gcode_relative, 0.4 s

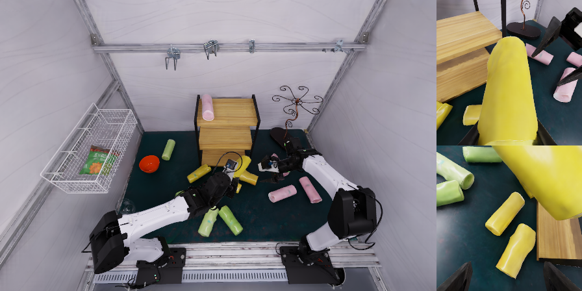R 312 -142 177, 12 76 -64, 95 9 29, 77. L 259 -3 233, 74 -52 -44, -57 -82 1, 40. Camera -133 60 892, 65 0 -76, -1 -100 -1

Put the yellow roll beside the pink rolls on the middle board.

T1 G91 G1 X14.9 Y-12.0 Z-42.5 A5.3 B11.4 C-10.1 S77.9
T2 G91 G1 X23.9 Y-22.1 Z10.5 A-2.8 B-5.7 C10.5 S0.0
